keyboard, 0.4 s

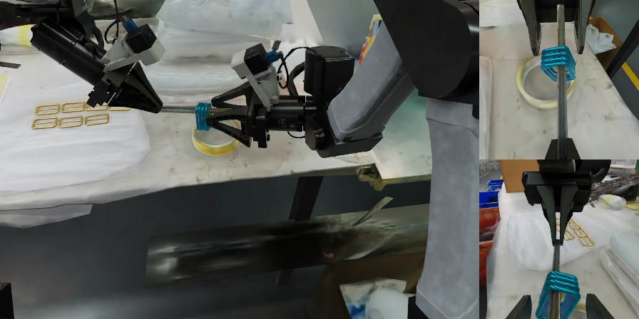R -27 401 452, -98 13 16, 16 1 99, 45. L -130 403 466, 78 60 -15, -18 -1 -98, 7. Camera 484, 2 75 66, 100 -3 0

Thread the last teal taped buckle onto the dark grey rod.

R> d21 r4 s5 L> x7
